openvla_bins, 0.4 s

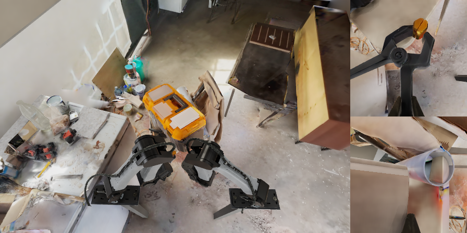R 124 175 1066, 12 -70 71, 29 71 64, 0. L -70 284 1048, 21 -5 98, 91 38 -18, 13. Camera 910, -1 -54 -84

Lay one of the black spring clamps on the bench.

128 128 128 128 128 128 0 104 108 94 130 89 90 0
